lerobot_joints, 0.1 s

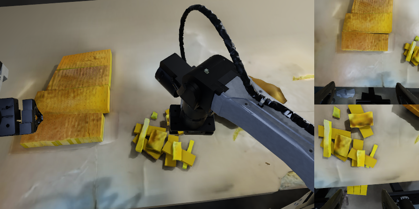R joints 33 95 91 -81 4 41, 266 -87 179, 11 -1 -99, -13 -99 -1, 58. L joints 12 78 98 -84 6 11, 276 289 300, 46 -2 -89, -1 -100 1, 93. Camera 23 22 707, 53 -6 -84, -12 -99 0
{"right_j1.pos": 33.2, "right_j2.pos": 94.9, "right_j3.pos": 90.6, "right_j4.pos": -81.0, "right_j5.pos": 3.6, "right_j6.pos": 40.9, "right_grip.pos": 62, "left_j1.pos": 11.8, "left_j2.pos": 77.6, "left_j3.pos": 98.5, "left_j4.pos": -84.4, "left_j5.pos": 6.5, "left_j6.pos": 11.1, "left_grip.pos": 100}

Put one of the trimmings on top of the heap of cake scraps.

{"right_j1.pos": 33.4, "right_j2.pos": 97.7, "right_j3.pos": 84.8, "right_j4.pos": -74.9, "right_j5.pos": 1.4, "right_j6.pos": 42.8, "right_grip.pos": 55, "left_j1.pos": 11.8, "left_j2.pos": 77.6, "left_j3.pos": 98.5, "left_j4.pos": -84.4, "left_j5.pos": 6.5, "left_j6.pos": 11.1, "left_grip.pos": 100}
